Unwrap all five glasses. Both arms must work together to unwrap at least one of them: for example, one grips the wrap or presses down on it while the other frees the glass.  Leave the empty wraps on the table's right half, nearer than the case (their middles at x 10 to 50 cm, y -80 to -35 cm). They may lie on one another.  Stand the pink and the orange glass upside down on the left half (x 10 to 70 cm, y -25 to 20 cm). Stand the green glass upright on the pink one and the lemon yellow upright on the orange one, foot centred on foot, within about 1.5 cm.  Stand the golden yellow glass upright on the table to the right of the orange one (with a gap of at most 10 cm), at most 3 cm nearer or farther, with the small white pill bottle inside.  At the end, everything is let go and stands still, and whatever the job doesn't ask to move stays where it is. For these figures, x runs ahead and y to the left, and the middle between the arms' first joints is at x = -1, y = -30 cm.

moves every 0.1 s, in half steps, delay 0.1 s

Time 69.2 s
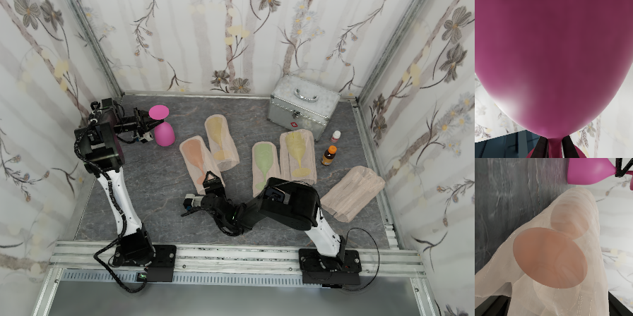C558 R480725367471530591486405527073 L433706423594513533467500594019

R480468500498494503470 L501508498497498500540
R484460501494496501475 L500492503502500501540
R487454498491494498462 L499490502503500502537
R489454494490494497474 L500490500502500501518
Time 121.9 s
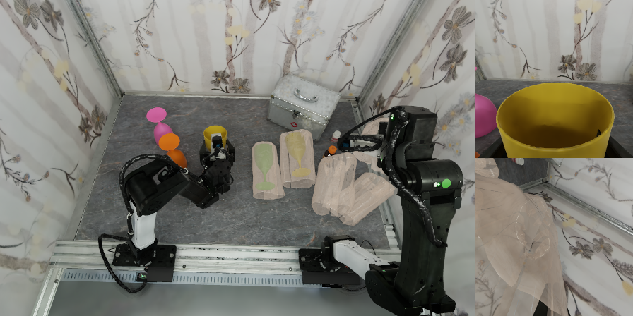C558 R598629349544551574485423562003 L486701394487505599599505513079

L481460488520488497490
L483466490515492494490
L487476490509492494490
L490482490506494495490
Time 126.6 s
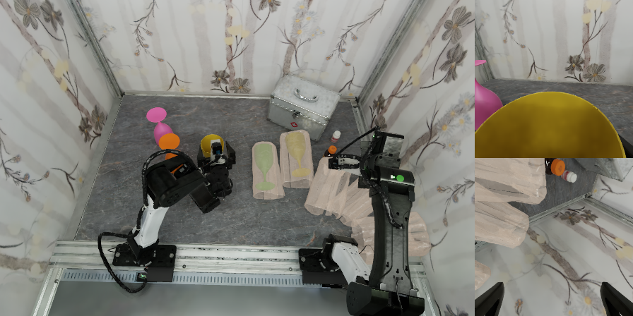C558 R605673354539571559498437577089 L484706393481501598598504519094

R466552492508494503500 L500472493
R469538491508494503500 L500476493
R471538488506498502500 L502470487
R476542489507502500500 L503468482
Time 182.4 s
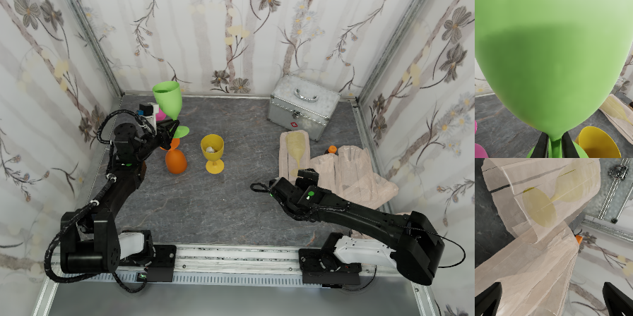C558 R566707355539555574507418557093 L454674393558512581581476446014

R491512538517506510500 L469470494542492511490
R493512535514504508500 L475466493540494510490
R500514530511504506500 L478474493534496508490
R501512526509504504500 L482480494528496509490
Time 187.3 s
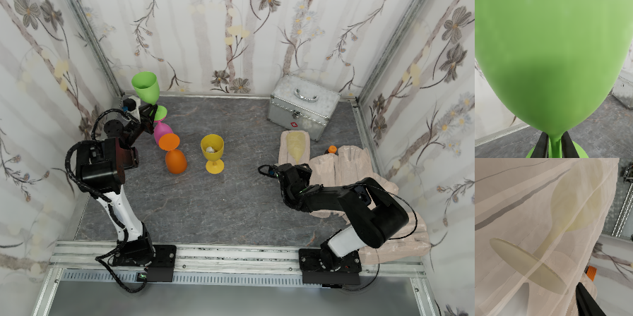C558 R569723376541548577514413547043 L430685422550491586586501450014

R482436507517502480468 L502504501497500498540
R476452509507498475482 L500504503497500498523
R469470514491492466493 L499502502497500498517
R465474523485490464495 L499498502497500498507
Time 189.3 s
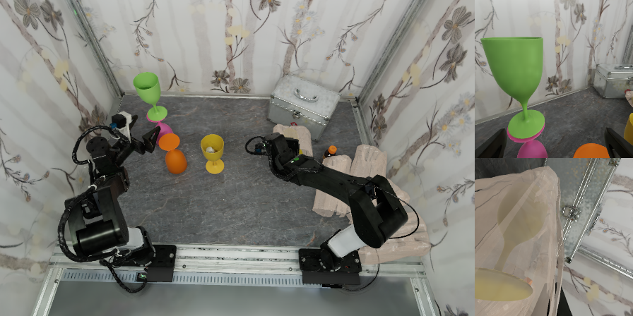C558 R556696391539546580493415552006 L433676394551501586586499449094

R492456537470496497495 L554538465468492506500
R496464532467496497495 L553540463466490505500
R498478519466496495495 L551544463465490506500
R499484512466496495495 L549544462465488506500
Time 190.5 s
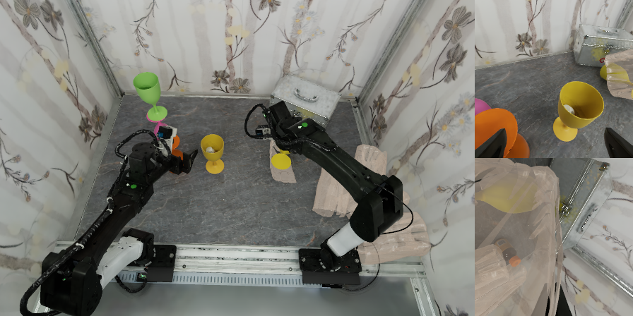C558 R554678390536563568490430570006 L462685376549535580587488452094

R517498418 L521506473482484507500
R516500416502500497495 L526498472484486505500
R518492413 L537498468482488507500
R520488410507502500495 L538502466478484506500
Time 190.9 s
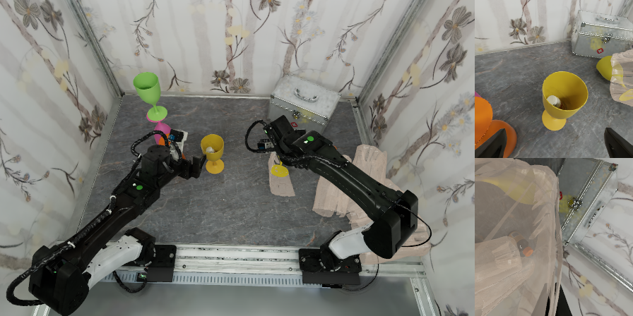C558 R555677376534564569487430571006 L470687371545545577589486456094

R520492424507502498496 L531504469480486507500
R522492421505502496496 L530510470480482507500
R524490418505504496496 L531514469480480507500
R524492423 L533514470481482508500
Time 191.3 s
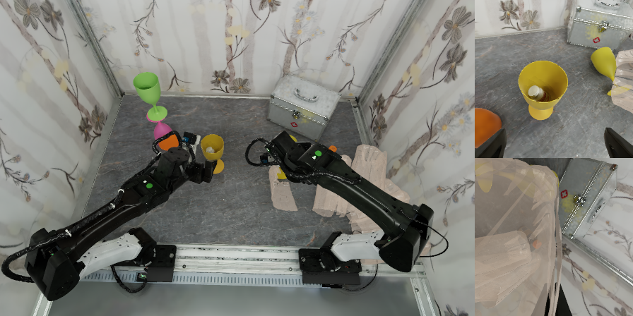C558 R556676366532563571486429569005 L478688367543553573590484459094

R530482435504500495496 L529514472484480508500
R534476448504498495496 L521512479487478508500
R531472459504496495496 L521512479488478506500
R525472467505494496496 L516508482491480506500
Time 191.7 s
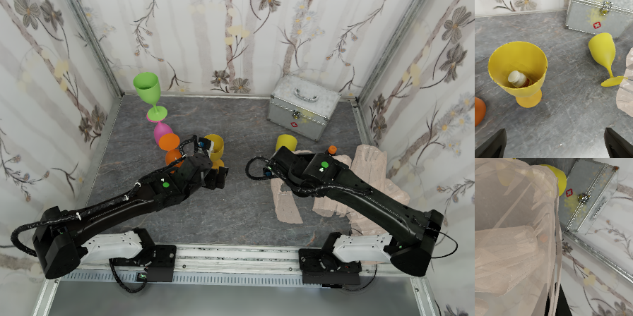C558 R557674355530563571484429569005 L487693362538562569592484464094

R519474474505496496496 L510504487492482504500
R516474482507496498496 L503498490495486504500
R515472486507496498496 L500496493498488503500
R514472488507496500496 L502496491499490504500
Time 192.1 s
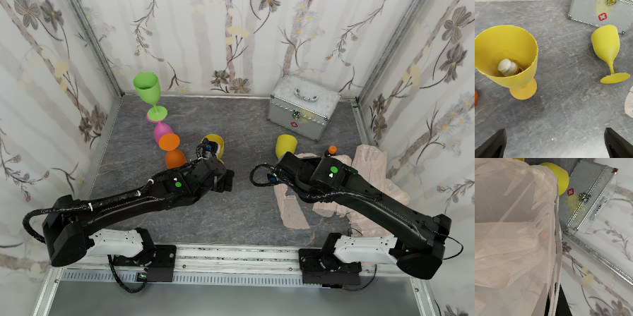C558 R559672351528564572481430569005 L491696359533567567594484471094

R512470491507494500496 L504496491498492506500
R512470491507494498496 L504496491498492506500
R510472493505492496496 L502494491498492506500
R510476493505494496496 L499494492499492504500
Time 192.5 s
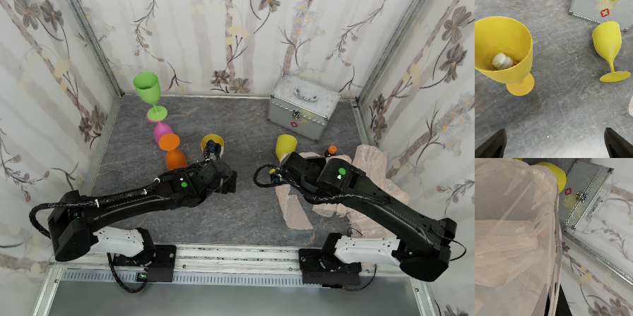C558 R561669350525563573480429568005 L494697358530569566595483474094

R509480494505494496496 L495492494501494506500
R506484495504496498496 L492490497502496504500
R505488496 L491488498504496505500
R504488498 L491486498504498505500
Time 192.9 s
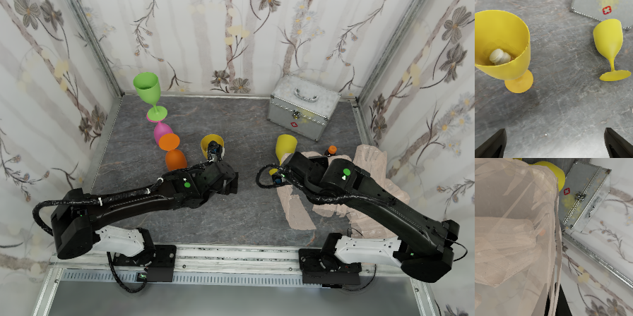C558 R561667349525563574478429567005 L495698357529570565595483475094

R504490498 L491486498504498505500
R504490498 L491488498504498505500
R504490498 L493488500
R503492500 L493494500
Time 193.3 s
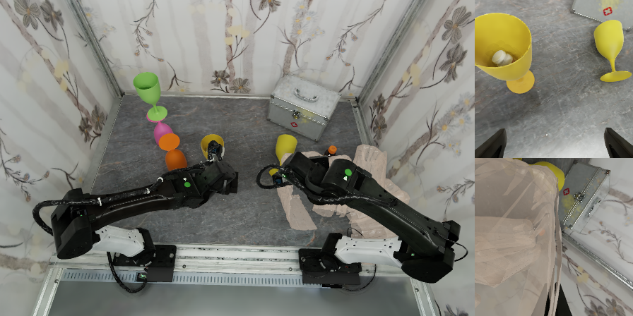C558 R561667349524563574478429567005 L494697357528570566596485476094

R502494501 L496496499
L498496499
L498496499
L500494500
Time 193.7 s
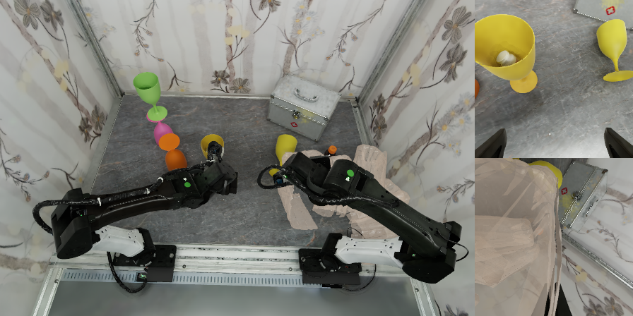C558 R562666349524562575477428566005 L493697357526570566596487476094

L500496500
hold
hold
hold
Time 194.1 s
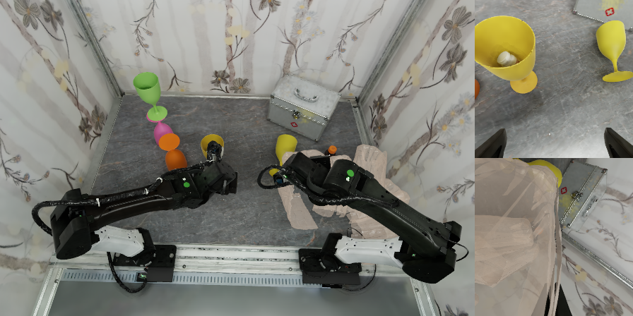C558 R562666349524561575477428566005 L493697357526570567596486476094

hold
L511500508494502498466
L522502514491504498466
L547506528480508497482
L563518540471512498500
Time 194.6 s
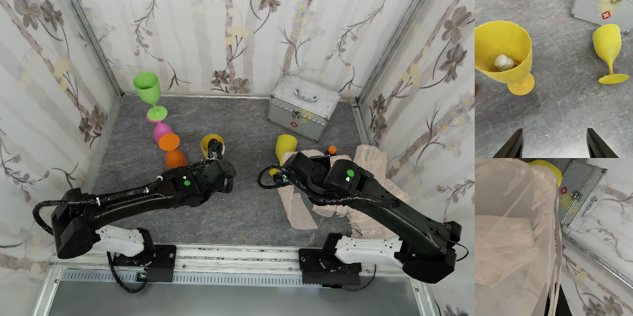C558 R562666349524561575477428566005 L496695358528570566596484476061

L555524534472512501500
L557530528468516499500
L561534526464520498500
L567534531462520497500
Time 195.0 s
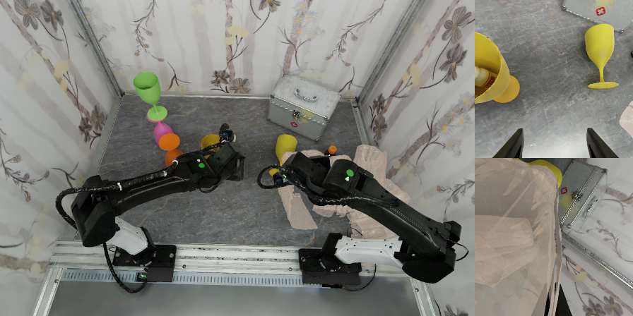C558 R562666349524561575477428566005 L505695366532576556595479476061

L570542533461520495500
L569548528459522494500
L560548520462520497500
R506492502504502501496 L559552522461520495500
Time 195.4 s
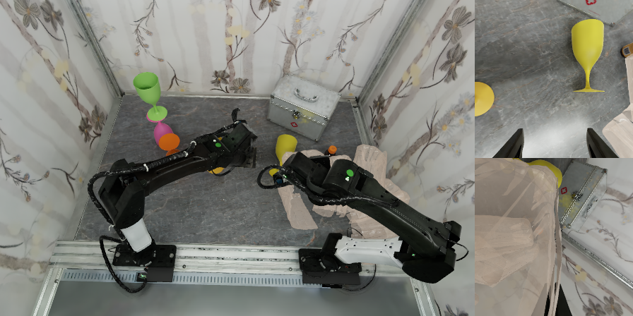C558 R562666349524561575477428566005 L516698374538583542592471474061

R512484507508506503496 L561554521460522493500
R517478508509506504496 L557550521463520492500
R531458516517512508496 L557556518460520493500
R543442523524516511496 L562558514458520493500
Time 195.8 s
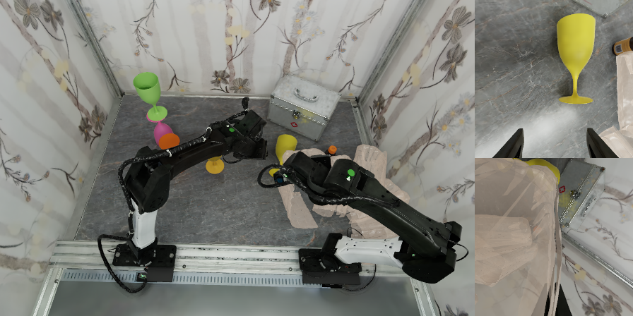C558 R562665349525560576478427565005 L526703380544586527589463473061

R546436525527518511496 L559556512460520493500
R542436524527516511496 L544558501462518494500
R535444524524514508496 L527554491465516496500
R530450523522512507496 L521546488468514496500
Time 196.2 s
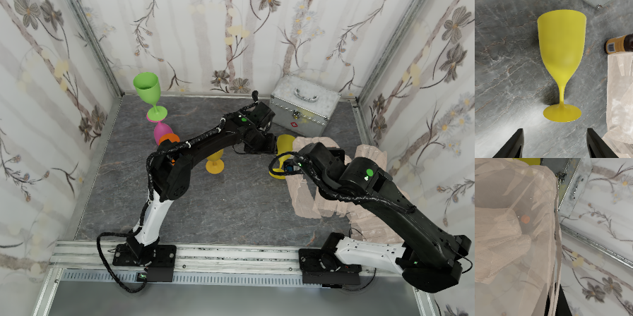C558 R569656352529553580487420558005 L536708385549586512585455473061

R526454519520510507496 L517542490474512495500
R522458517520508507496 L513540490477510497500
R518462516517508508496 L509540492478510499500
R512472511514504505496 L506534492483508500500
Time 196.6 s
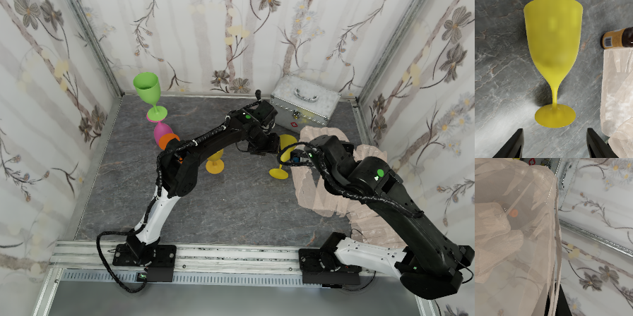C558 R573651355532548582492416553005 L539710385552585503583451474061

R509476512514504505496 L503534492483506500500
R510476510512504507496 L500536493483506500500
R513474510512506507496 L505536496483506500500
R513474510512506507496 L504538498483506500500
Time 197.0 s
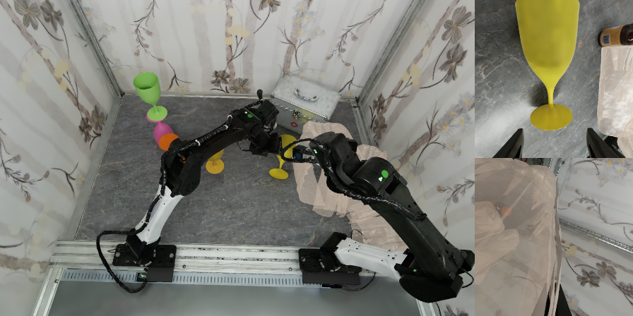C558 R575649356533546583493414550005 L541711385553585499582449474061

R510474510512506507496 L502538497483506500500
R508478509512504507496 L499536494484506501500
R505482506511504506496 L498532493487506500500
R505484504508502506496 L495530494489504502500
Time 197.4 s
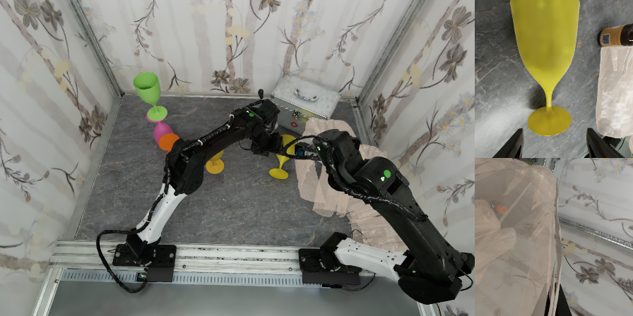C558 R576647356534544583494413549005 L542712385554584496581447475061

R505488504508502506496 L495530494489504502500
R505488504508502506496 L495530494489504502500
R505488504508502506496 L495530494490504500500
R502492504506502505496 L495526496492504501500
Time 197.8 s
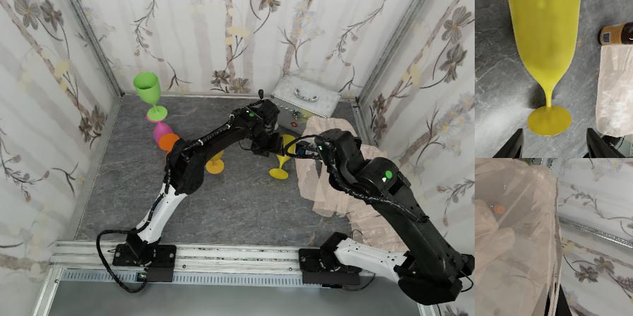C558 R576646357534543584496412547005 L542713385554584495581447475061

R499498504 L495520496494502501500
R498502503 L498514496
R499504502 L499506494
R500506500 L500504497
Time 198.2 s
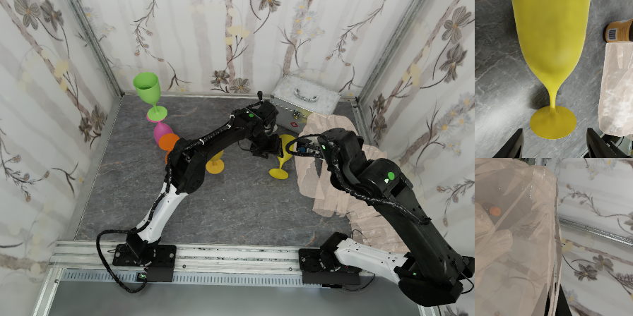C558 R576645357534541585498410544005 L542715385554584492581446475061

R500506500 L500504497
R500504500
hold
hold
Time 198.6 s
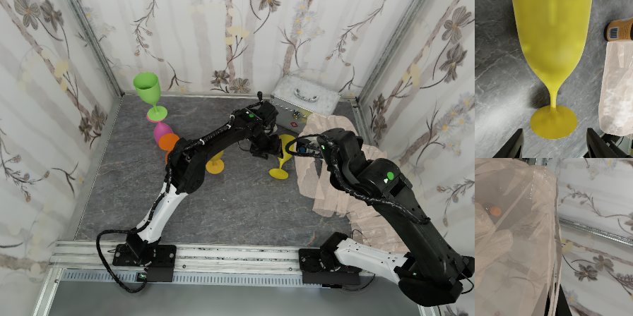C558 R576645357534541585498411545005 L542716385553584491581446476061

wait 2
L506508499
L512516501
L523534503
L534550505504500498500
L543558503
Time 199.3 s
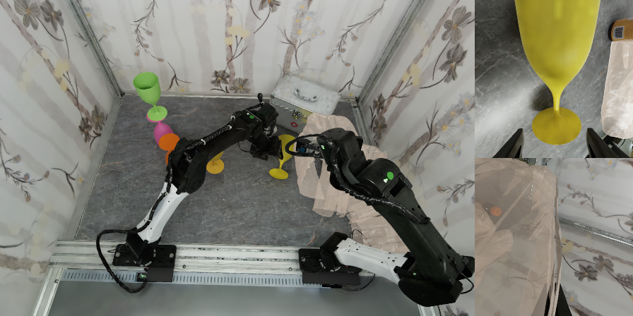C558 R576645357534541584497411545005 L542719385553584491581447476061

L548558499
L543544500
L538530503507498498500
L527508511508496496500
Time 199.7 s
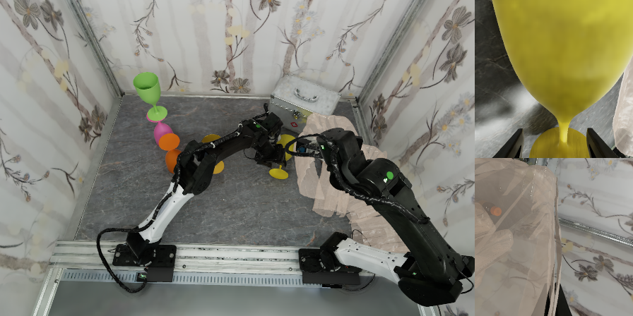C558 R576646357534542584497411545005 L547730383552585489581447475061

L522494511508496496500
L519488512506496495500
L516488509505498496500
L514488508505498496500
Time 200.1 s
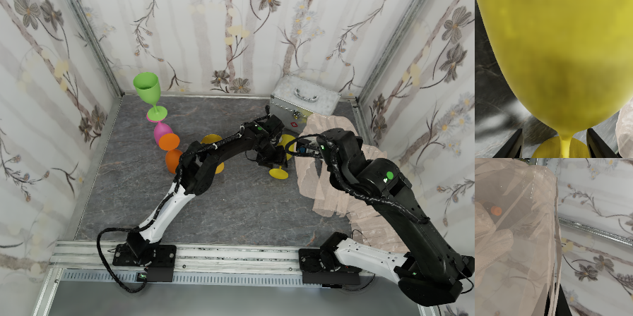C558 R576646357534542584497411545005 L548732384552585490581447475061

L514490508505498496500
L511492506504498498460
L509494504504498498460
L506496502501500498460
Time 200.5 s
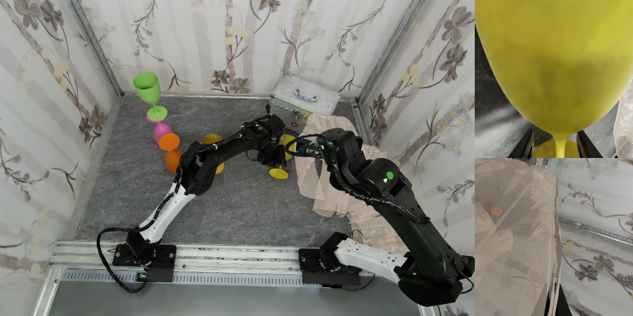C558 R576646357534542584497411545005 L549731384553584492581447475042

L502498501500500500479
L497502500499500502485
L497500500499500502486
L496500499500500500486
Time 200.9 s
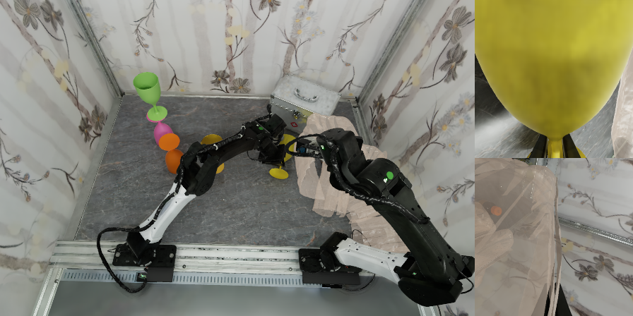C558 R576646357534542584497411545005 L550730385554584493580446474016

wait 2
L497494498
L498486496
L497458490
L498428486
L499416484
L504406485
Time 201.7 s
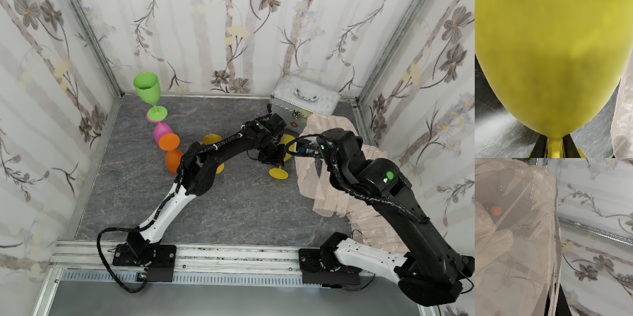C558 R576646357534542584497411545005 L550730384552585492581447475016

L502426487
L500446487
L497458490
L501458496
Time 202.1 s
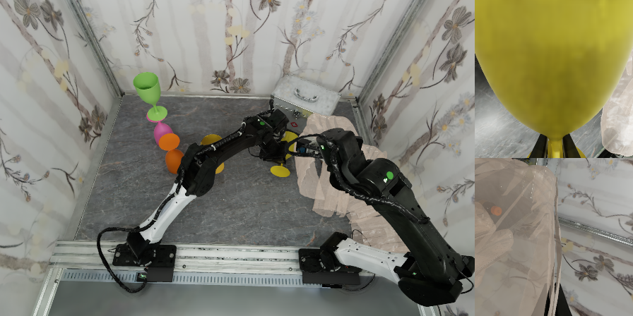C558 R576646357534542584497411545005 L550723383552585491581448475016

L502456497504500495490
L504456498504500495490
L506456499505500494490
L506462499505500494490
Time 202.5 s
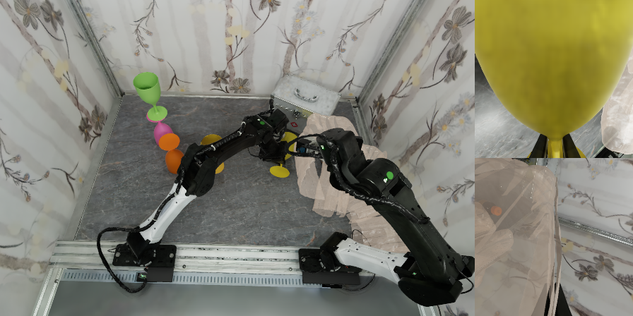C558 R576646357534542584497411545005 L550722383551585491582448476016

L504472498
L503488500
L500506500
L500516500
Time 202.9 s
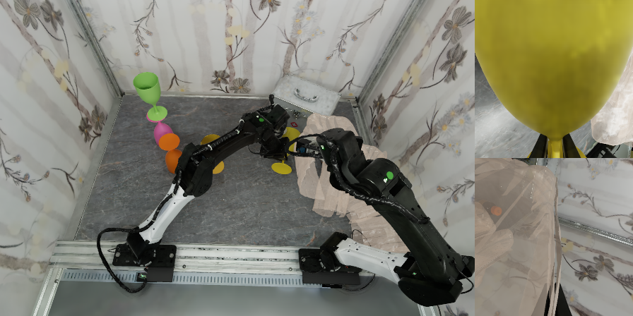C558 R576646357534542584497411545005 L551716383554584493580446474016

L500514500
L499514502
L500514500
L500514500
L499514502
L499514502
L500512500
L500512500
L500512500
L500510500
L500508500
L499506502
